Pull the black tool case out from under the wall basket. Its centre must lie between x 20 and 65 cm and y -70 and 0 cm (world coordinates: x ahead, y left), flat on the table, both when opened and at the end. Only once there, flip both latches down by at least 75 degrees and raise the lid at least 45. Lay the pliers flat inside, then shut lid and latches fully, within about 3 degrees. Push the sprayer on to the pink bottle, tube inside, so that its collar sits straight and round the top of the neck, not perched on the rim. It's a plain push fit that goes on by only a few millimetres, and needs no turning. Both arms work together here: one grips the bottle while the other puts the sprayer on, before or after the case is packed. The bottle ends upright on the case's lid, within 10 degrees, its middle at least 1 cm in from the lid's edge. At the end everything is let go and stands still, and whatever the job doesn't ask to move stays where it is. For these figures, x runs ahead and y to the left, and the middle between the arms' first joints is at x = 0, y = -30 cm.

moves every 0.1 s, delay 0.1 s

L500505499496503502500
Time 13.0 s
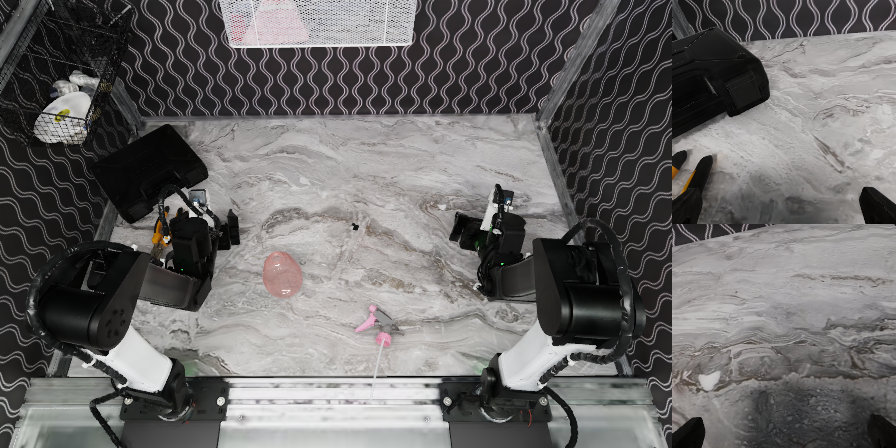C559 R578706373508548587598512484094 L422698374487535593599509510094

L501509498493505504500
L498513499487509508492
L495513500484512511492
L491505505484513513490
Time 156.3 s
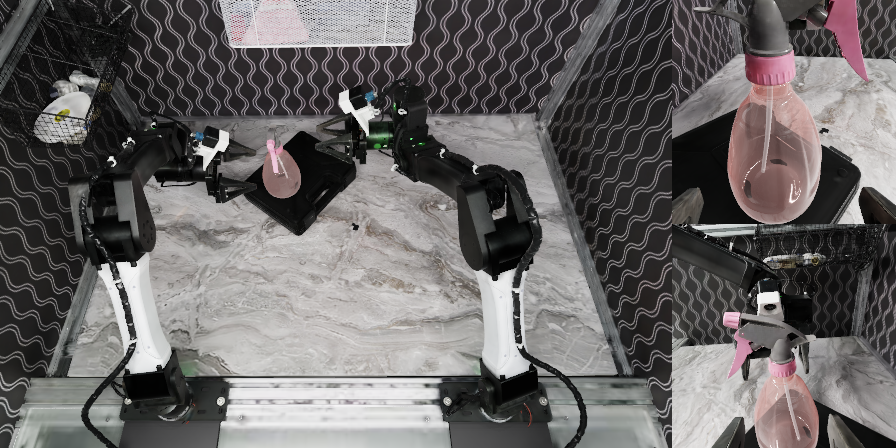C559 R487658392400502501502505600048 L450677390598515509510498401093

R500504501 L486489499
R500503501 L489491498498499497500
R500503501 L491491499498499498500
R500503501 L491492499498499498500
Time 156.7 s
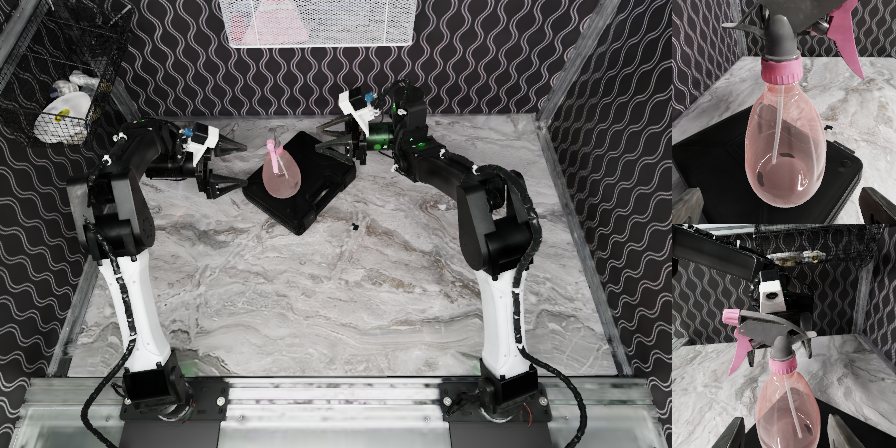C559 R487659392400503501502506600048 L447676391598515510510500401093

R500503501 L491492500
R500503501 L490493501499499498500
R500502501 L493495499497499498500
R500502501 L495496498497499498500
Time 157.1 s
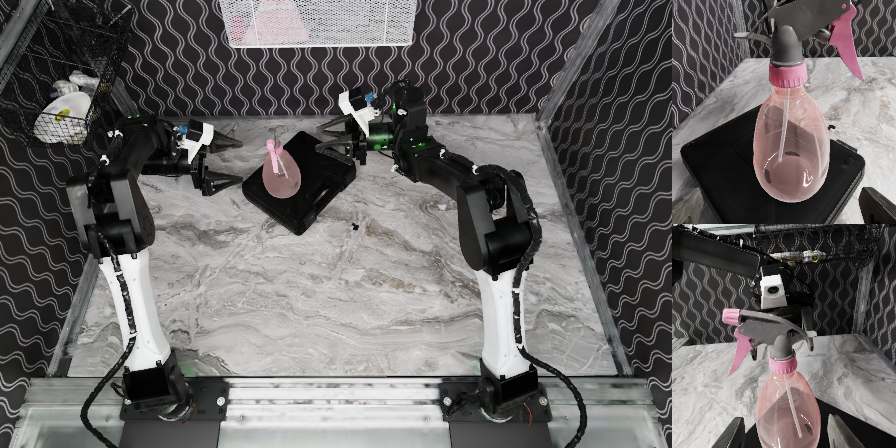C559 R487659392400503501502506600048 L444674392598514511511502401093

R500502501 L497496497497499498500
R500502501 L498496498497499498500
R500502501 L498497498497499498500
R500502501 L498497498497499498500
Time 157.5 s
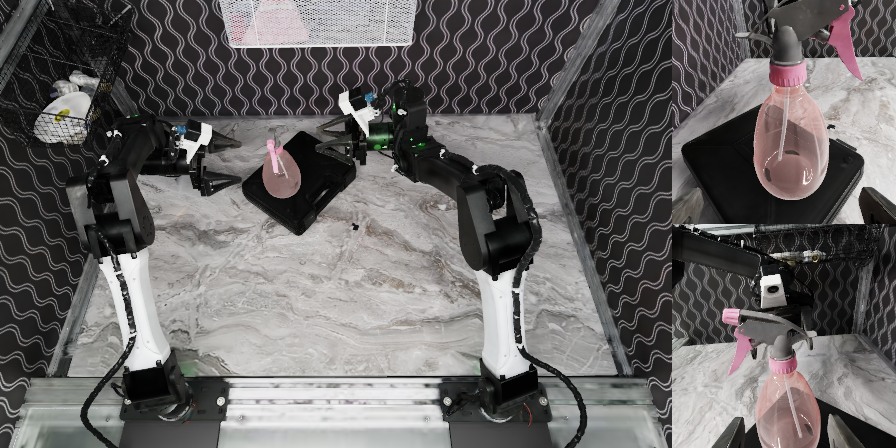C559 R487659392400503501502506600048 L444674392598514511511501401093

R500502501 L498497498497499498500
R500502501 L498497499
R500502501 L499498500
R500502501
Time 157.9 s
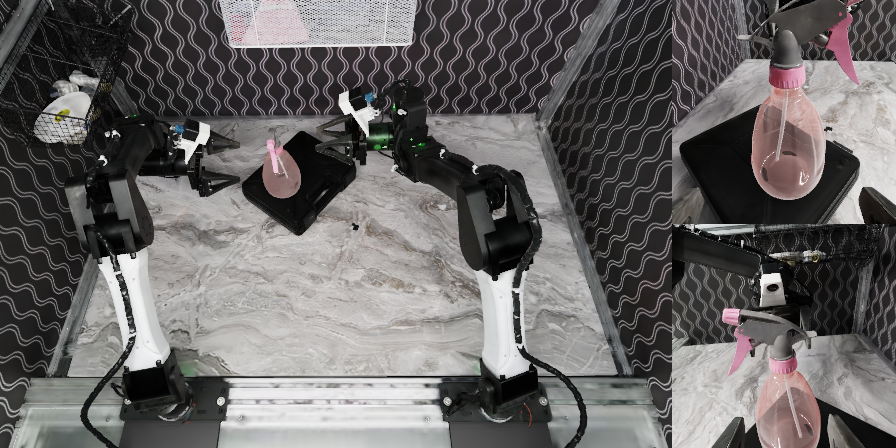C559 R487659392400503501502506600048 L444673391598513511512498401093

R500502501
hold
R500502501
R500502501
R500502501
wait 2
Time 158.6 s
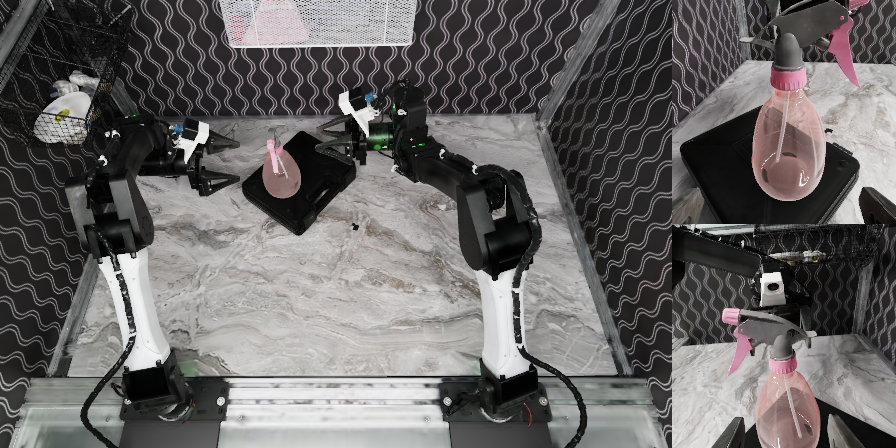C559 R487659392400503501502506600048 L444673391599513511512498401093

hold
hold
hold
hold
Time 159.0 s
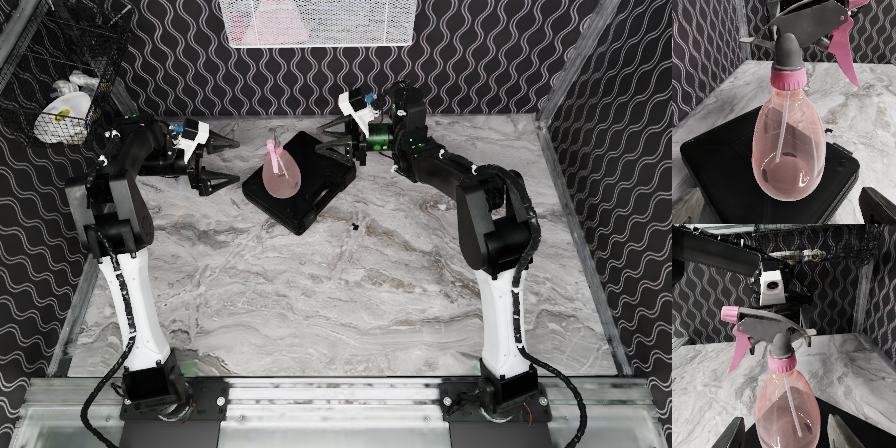C559 R487659392400503501502506600048 L444673391599513511512498401093

hold
hold
hold
hold
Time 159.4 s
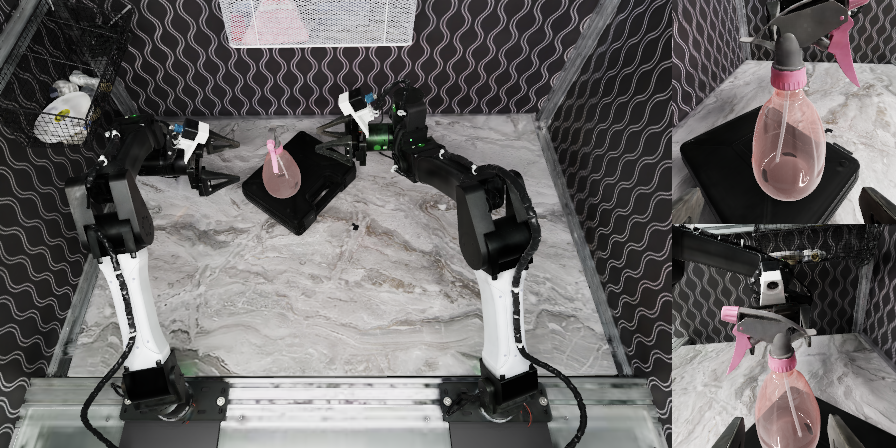C559 R487659392400503501502506600048 L444673391599513511512498401093

hold
hold
hold
hold
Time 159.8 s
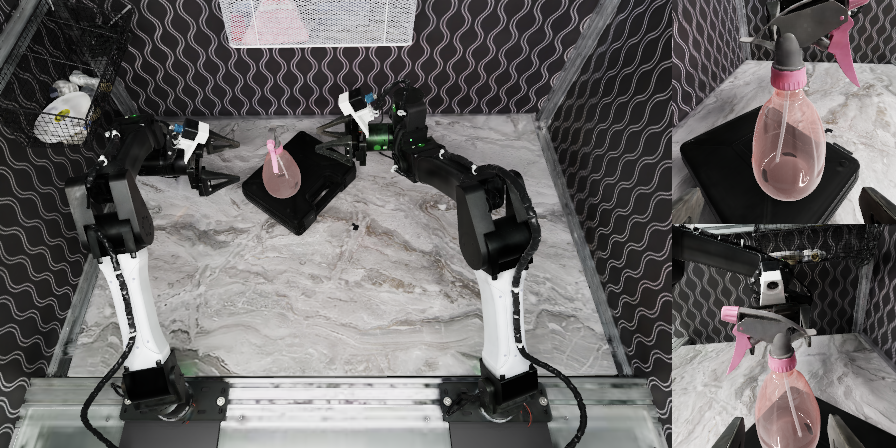C559 R487659392400503501502506600048 L444673391599513511512498401093

hold
hold
hold
hold
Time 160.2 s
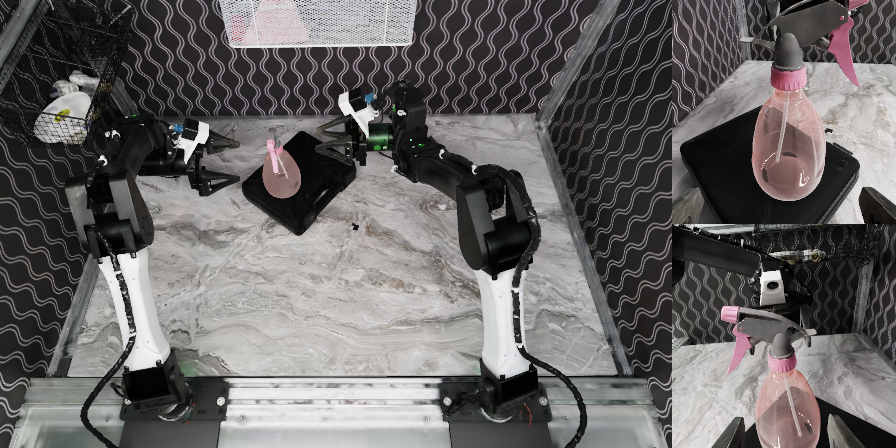C559 R487659392400503501502506600048 L444673391599513511512498401093

done
